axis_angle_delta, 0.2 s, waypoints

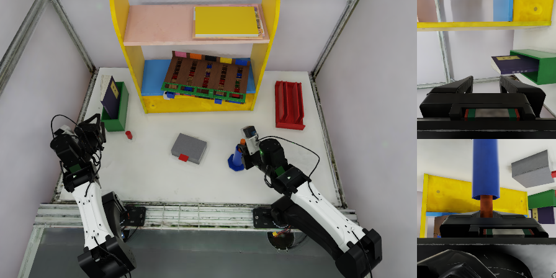R 229 -156 166, 74 45 -49, -51 86 1, 18. L 270 349 250, 98 -8 -16, -16 2 -99, 40. Camera -198 -24 969, 49 -1 -87, 1 -100 1

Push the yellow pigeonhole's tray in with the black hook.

right position: 0.3 0.1 0.3; rotation: 0.28 -0.96 -0.01 2.1; gripper: 5.7
left position: 0.0 0.0 0.0; rotation: -0.78 0.57 -0.27 0.3; gripper: 4.1
